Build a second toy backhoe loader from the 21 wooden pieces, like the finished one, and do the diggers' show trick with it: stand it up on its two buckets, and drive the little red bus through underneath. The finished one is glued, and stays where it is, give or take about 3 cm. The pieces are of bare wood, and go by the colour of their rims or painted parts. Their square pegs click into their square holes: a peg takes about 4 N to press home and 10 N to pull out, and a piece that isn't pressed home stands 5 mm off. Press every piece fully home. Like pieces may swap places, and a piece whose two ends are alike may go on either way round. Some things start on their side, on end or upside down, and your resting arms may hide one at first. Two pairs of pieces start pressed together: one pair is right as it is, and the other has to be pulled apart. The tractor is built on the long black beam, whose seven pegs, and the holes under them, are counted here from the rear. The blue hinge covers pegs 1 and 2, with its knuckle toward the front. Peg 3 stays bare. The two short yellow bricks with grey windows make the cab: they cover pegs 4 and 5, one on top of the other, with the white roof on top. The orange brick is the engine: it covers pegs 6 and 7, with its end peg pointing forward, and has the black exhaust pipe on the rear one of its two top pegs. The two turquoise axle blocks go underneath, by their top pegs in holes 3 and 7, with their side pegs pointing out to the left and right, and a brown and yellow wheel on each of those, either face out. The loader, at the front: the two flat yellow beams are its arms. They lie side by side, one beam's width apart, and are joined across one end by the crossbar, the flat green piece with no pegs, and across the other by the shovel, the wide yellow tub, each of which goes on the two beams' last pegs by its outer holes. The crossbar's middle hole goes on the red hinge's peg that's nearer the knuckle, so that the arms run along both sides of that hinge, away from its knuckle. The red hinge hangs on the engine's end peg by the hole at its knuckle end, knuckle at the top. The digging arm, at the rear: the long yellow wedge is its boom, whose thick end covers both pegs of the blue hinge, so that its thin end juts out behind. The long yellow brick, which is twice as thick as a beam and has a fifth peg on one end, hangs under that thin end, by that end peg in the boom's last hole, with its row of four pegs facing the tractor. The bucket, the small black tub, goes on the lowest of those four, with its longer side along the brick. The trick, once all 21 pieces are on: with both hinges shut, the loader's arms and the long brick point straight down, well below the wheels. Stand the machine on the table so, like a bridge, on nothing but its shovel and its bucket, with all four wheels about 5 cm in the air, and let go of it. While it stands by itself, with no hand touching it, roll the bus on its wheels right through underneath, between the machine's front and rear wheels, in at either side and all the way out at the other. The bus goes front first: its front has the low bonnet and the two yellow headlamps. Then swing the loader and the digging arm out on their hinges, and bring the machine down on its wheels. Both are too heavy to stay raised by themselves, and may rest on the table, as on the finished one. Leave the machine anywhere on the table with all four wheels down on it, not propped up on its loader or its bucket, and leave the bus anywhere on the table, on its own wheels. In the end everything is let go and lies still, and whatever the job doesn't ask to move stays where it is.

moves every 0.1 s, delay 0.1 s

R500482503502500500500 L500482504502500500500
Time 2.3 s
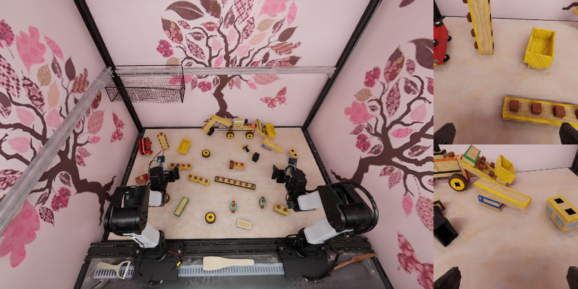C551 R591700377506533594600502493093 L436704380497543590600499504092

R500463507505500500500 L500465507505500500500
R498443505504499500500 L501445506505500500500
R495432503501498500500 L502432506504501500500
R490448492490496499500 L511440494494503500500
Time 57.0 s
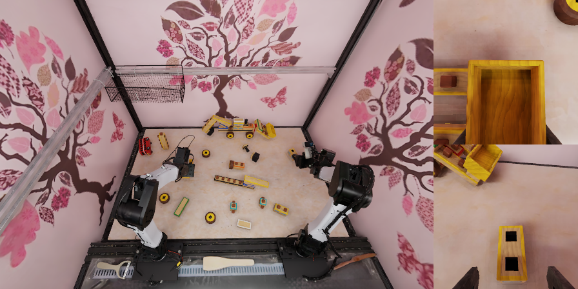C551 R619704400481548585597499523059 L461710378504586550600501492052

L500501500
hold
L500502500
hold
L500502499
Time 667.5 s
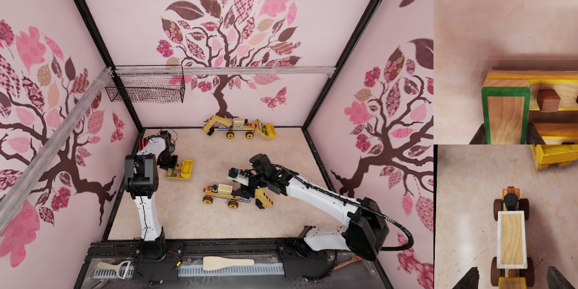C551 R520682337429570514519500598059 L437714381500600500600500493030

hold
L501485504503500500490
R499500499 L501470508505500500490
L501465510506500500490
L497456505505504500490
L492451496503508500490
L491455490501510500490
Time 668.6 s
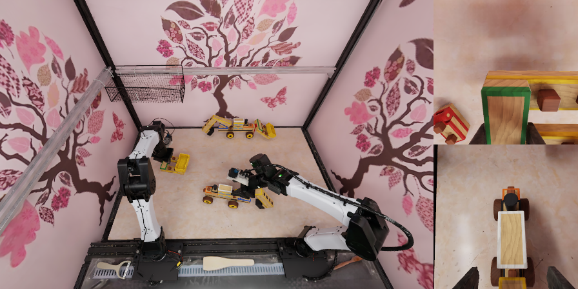C551 R520682337429570514519500598059 L433696383500600505598501478030

L482489479498528500490
L482492480498529500490
L483495480498529500490
L483497480498529500490
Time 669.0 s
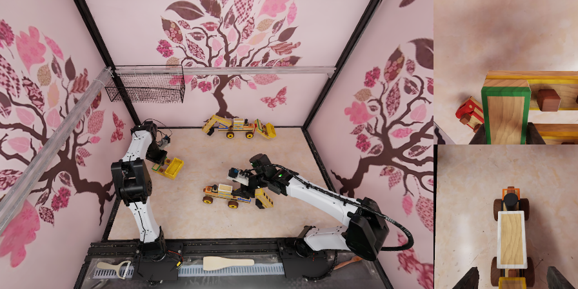C551 R520682337429570514519500598059 L426694378500600503588502452030

L484499481499529500490
L483500481499529500490
L483500483500530500490
L483500485500530500490
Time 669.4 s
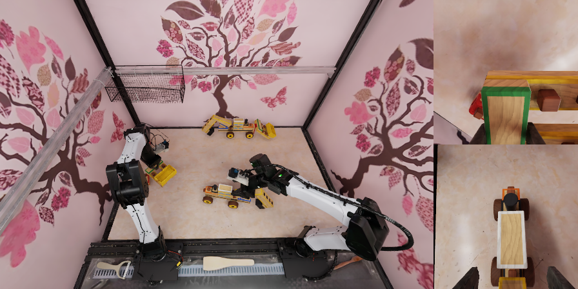C551 R520682337429570514519500598059 L420695374500600501575501434030

L483500486500530500490
L483500486500530500490
L483501485500530499490
L482502484500529499490
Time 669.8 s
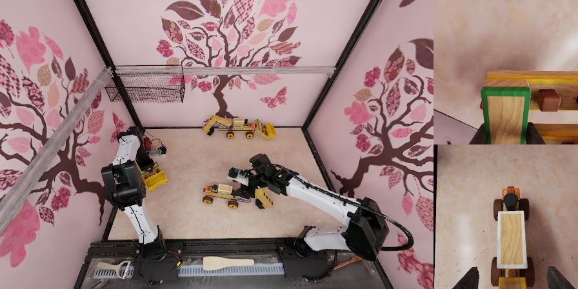C551 R520682337429570514519500598059 L413696371500600500552500414030

L484506485500528499490
L488508486500525499490
L493508489500521499490
L497507492500514499490
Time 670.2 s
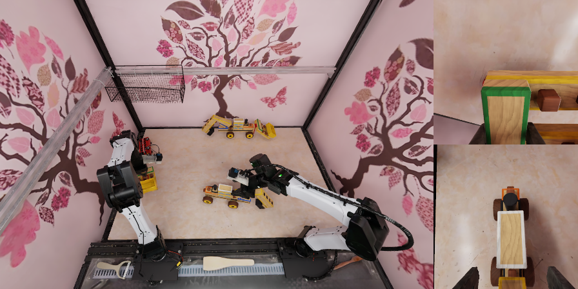C551 R520682337430570514519500598059 L408699367500600499531499405030

L500507495501508499490
L502508495500505499490
L502509494
L502507494
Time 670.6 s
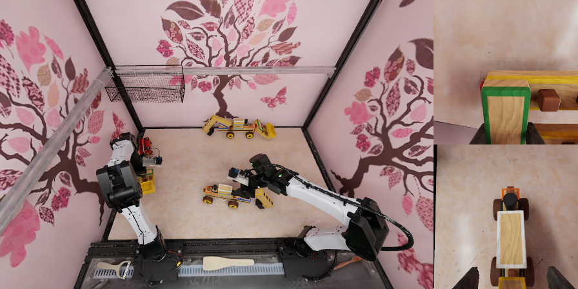C551 R520682337430570514519500598059 L407701367500600500525500403030

L502506494
L501505494
L501504494
L501504493499499498490
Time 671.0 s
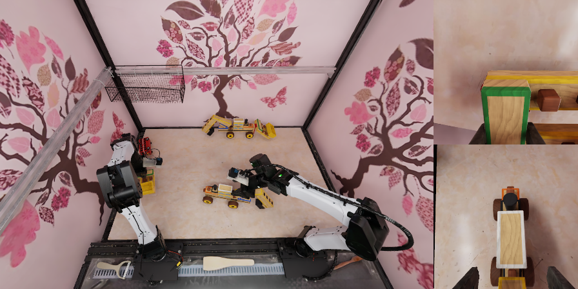C551 R520682337430570514519500598059 L407702368499600501524501403030

L501504492
L501504491498499498490
L501503491498499498490
L501503491498499498490
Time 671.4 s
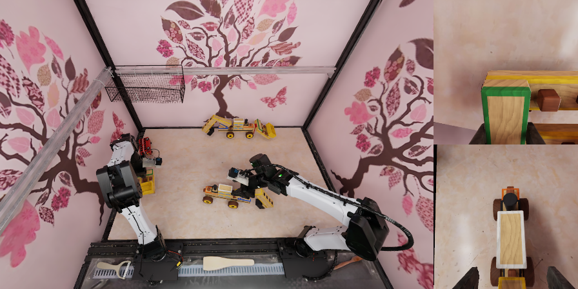C551 R520682337430570514519500598059 L406703368499600502524502403030

L502503491498499498490
L502503492498500498490
L503503492
L503502492498500498490
L502502493
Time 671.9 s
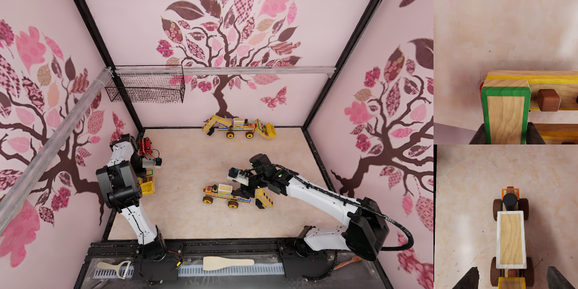C551 R520682337430570514519500598059 L406704367500600500525500403030

L502499496
L502498497
L503498498
L503498498
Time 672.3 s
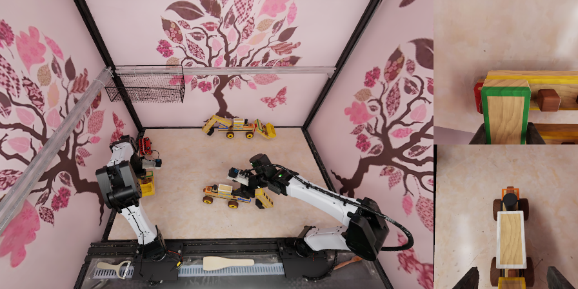C551 R520682337430570514519500598059 L406704366500600500525500403030

L502498499
hold
hold
hold
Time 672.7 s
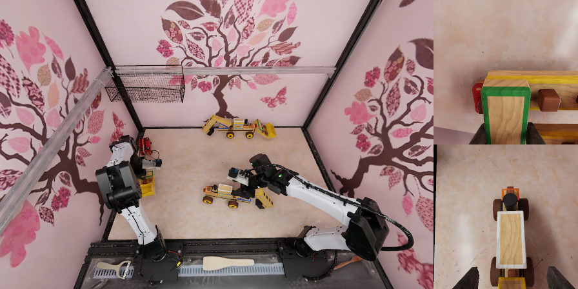C551 R520682337430570514519500598059 L406704366501600500525499403030

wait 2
L498497510502500500490
L497495519503501501490
L496497525503501501490
L495502528
L496516515498499499490
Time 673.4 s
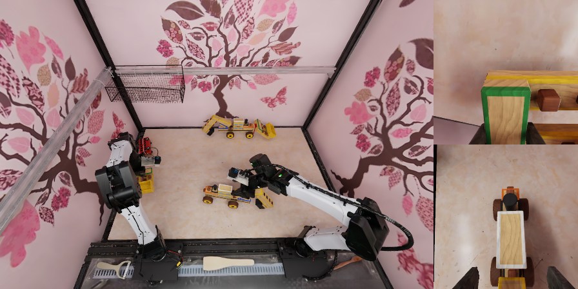C551 R520682337430570514519500598059 L405700370500600504525504403030

L498524502495498498490
L499521499496498498490
L499517499497498499490
L499516501497499499490
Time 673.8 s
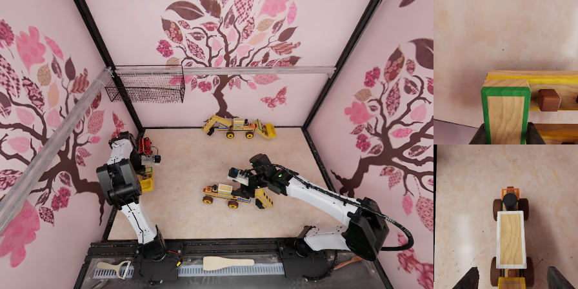C551 R520682337430570514519500598059 L405702371500600502525502403030

L499515501
L498515502
L498515502
L498515502
L498515502
L498514502
L498512502
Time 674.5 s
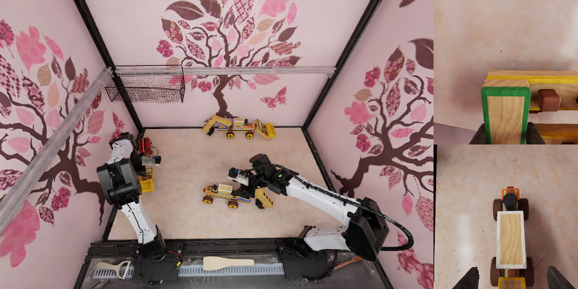C551 R520682337430570514519500598059 L405704371501600501525500403030

L499507501
L499502501
hold
L500501499
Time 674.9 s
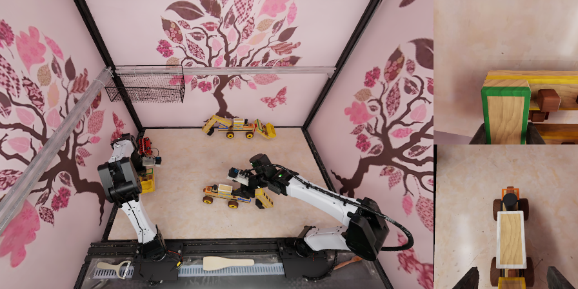C551 R520682337430570514519500598059 L404707372501600500525500403030

L500502499
L500502498
L500502499
L500502499
hold
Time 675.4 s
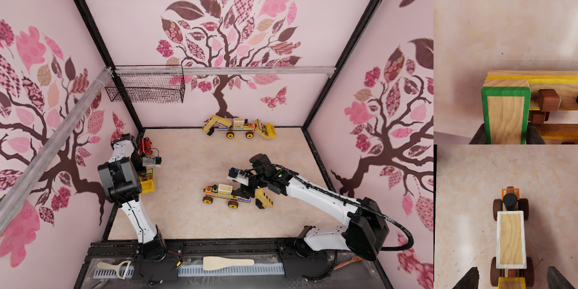C551 R520682337430570514519500598059 L404707372501600500525500403030

L500502499
L500502499
L500502499
hold
L500502500
L500502500
L500502500
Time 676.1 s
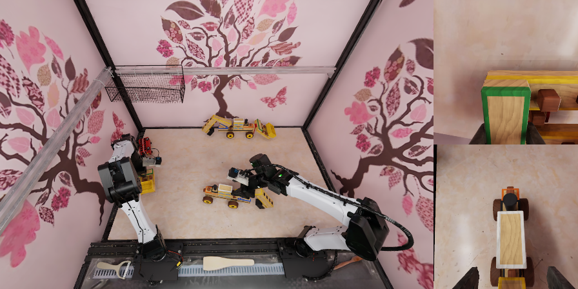C551 R520682337430570514519500598059 L404708371501600500525500403030

L500502499
L500503500
L500503500
L499503501
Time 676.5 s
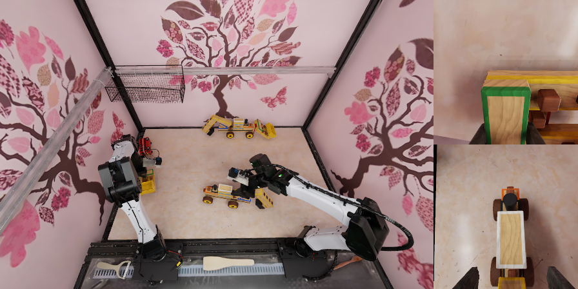C551 R520682337430570514519500598059 L404708371501600500525499403030

L499503501
L499504500
L500510499499500500490
L501514496498500499490
L501515495497500499490
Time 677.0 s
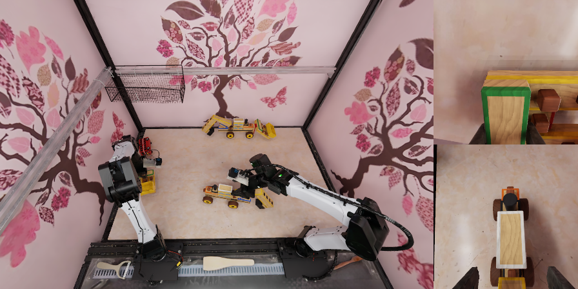C551 R520682337430570514519500598059 L404710371501600500525499403030

L502515493496500498490
L502515494496500498490
L502514494496500498490
L502513495496500499490
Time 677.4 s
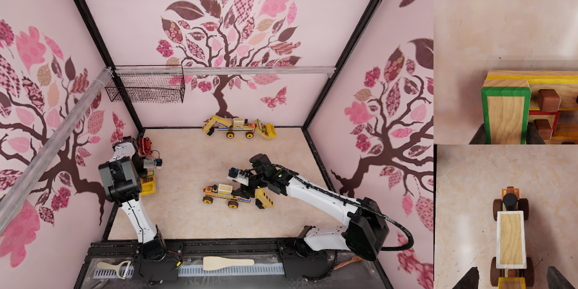C551 R520682337430570514519500598059 L404711371502600499526499403030

L502513495496500499490
L502513495496500499490
L502513495496500499490
L502513495496500499490
L502513495496500499490
L502513495496500499490
L502513495496500499490
L502513495496500499490
L502513495496500499490
L500505499499500500490
L498497503502500501490
L499495503
L499493502501500500490
L499493502
L499493502
L499493502
L499493502
L499493502
L499493502
L500494503
L500496503
L500497502
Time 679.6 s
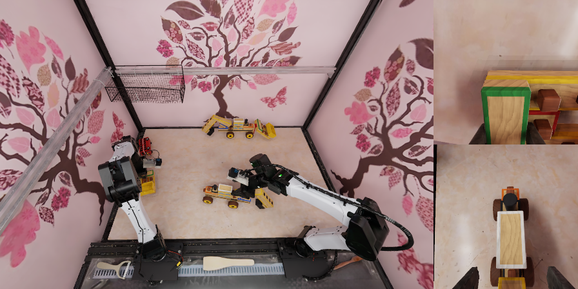C551 R520682337430570514519500598059 L404710371502600499526499403030

L500498502
L501498502
L501498501
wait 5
R497503500
R494506501
R488512502
R484519504
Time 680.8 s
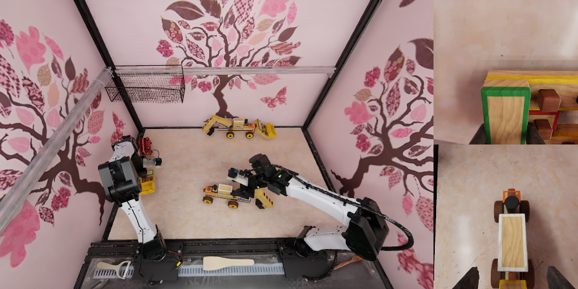C551 R518681337428568514518498598059 L404710371502600500526499403030

R481526506
R481528507
R480526508
R481523508
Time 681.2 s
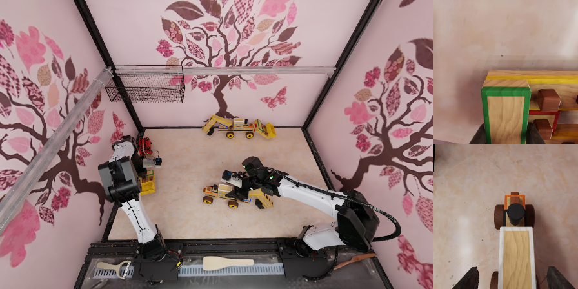C551 R512688338429570512517500599059 L404710371502600500526499403030

R486517507
R488514507
R489512507
R488513507500502500500
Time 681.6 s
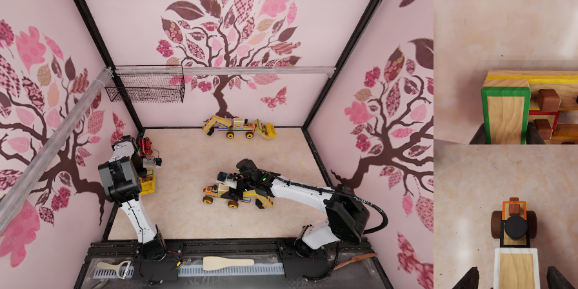C551 R508692339429569513517499598059 L404710371502600500526500403030

R489512507
R491507506
R493506506
R493507505
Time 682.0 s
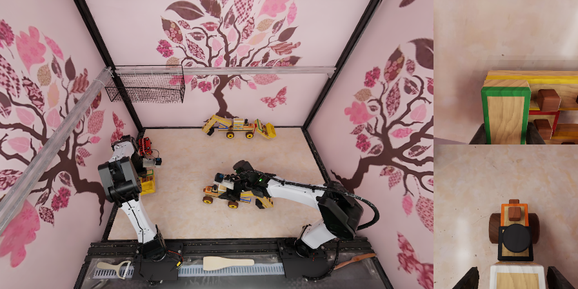C551 R505694339429569513517499598059 L404710372502600500526500403030

R494508505
R496509504
R498508503
R499508503
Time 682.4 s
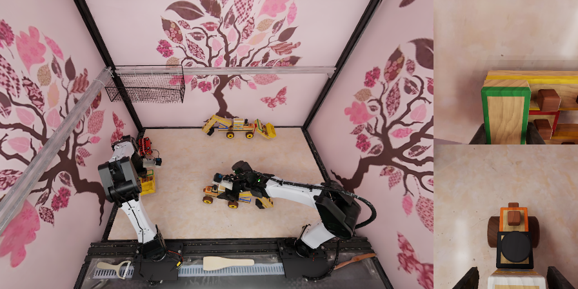C551 R504695340428569514518498598059 L404710371502600500526500403030

R499508502
R499509501
R499510501498501498500
R500511501498501498500
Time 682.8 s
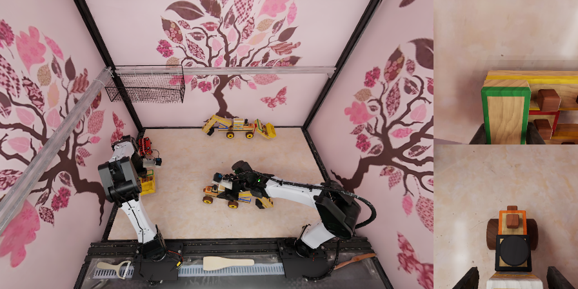C551 R504695340428568514518498598059 L404710371502600500526500403030

R500509501
R500505502
R500504502
R500504502499501499460
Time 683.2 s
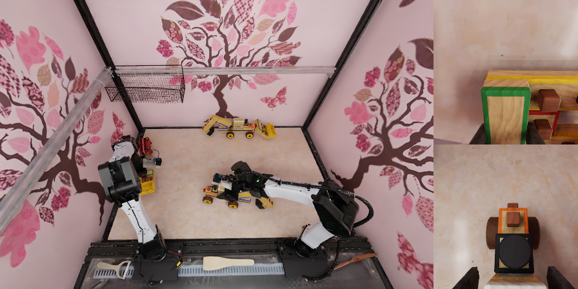C551 R504696340429569514518499598059 L404710371502600500526500403030

R500504501499501499460
R501506499498500498475
R505509496497500497486
R505509496497500497487
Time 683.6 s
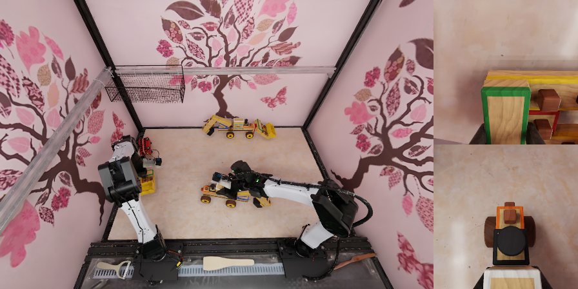C551 R502695341427567515518497598031 L404710371502600500526500403030

R505509496497500497487
R505508497497500497490
R504508497497500497490
R504508496497500497490
R504508496497500497490
R504508496497500497490
R504508497497500497490
R504507497498500497490
R503507497498500498490
R504507497498500497490
R504507497498500498490
R504506497498500498490
R504506497498500498490
R503506496498500498490
R503506496498500498490
R503506497498500498490
R504506497498500498490
R499491501501500501490 L499491502501500501490
R494475503504500505490 L498482504502500501490
R490460507506499508490 L498474505504500502490
R486445511509499512490 L497466507505500502490
R486439510510499512490 L510465503509502500490
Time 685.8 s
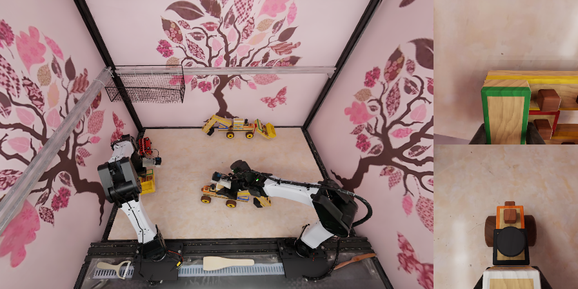C551 R503695341429569514518499598031 L404706372501600502526502403030

R485433509511499513490 L523467497512505498490
R485432510512499514490 L524477493510505497490
R484424510513499516490 L532482495513508495490
R483425512514498518490 L521491503511506496490
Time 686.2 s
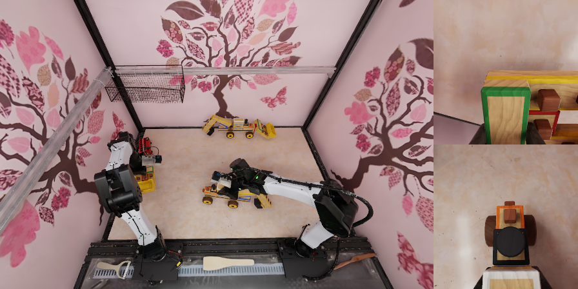C551 R504694340432573512519502598031 L409697369502599511524510403030

R480426513515498519490 L513497505508504497490
R478427515516498520490 L504498510505503499490
R476427516517498521490 L501500510504502500490
R476428517517498522490 L501500508503502500490
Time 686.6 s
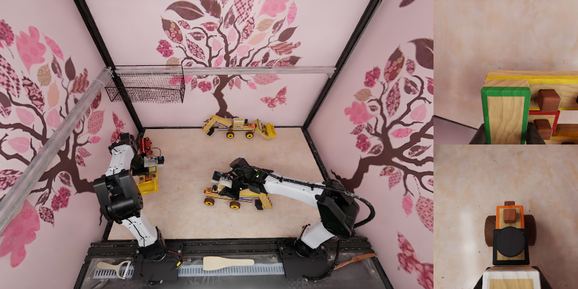C551 R505694339435575510519504598031 L413695368505598517521516403030

R476428517517498522490 L501500507
R476430517517498522490 L501501505
R478428514516498520490 L515495502508504498490
R482445512513499516490 L514495500507504498490
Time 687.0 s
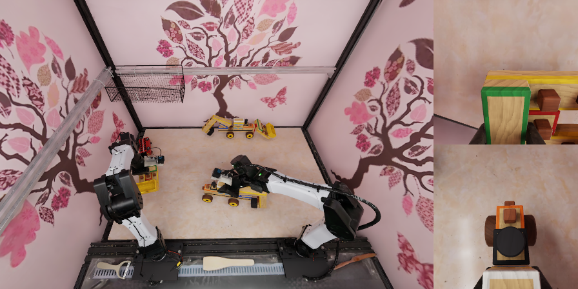C551 R503682340428568514518499598031 L414695370506598520519518404030

R495456511510498510490 L525490497513507496490
R508466511508497504490 L531485499518508494490
R523476510507495499490 L537486498521510493490
R534481513508493497490 L539485500522512492490
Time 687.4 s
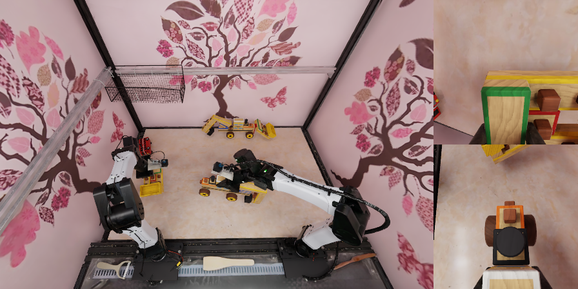C551 R505673342426566515516497599031 L423694365513594530513529405030

R528487510507493498490 L528487507518509494490
R529492507506492498490 L527487508519510493490
R530494504505490498490 L529487507520510493490
R524492504505490500490 L525489505517509494490
